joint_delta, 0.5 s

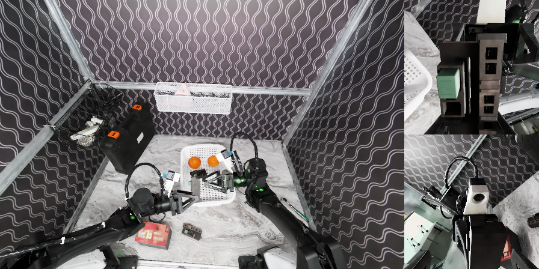R joints 15 70 39 32 -79 51, 226 -72 306, -8 100 1, 63 6 -77, 81. L joints -48 69 28 40 29 -52, 188 -25 257, 23 -97 -2, -59 -16 79, 41. Camera -74 -43 884, 68 -2 -73, -1 -100 1

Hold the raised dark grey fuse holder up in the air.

R495501491526485518501 L498505494558511490459
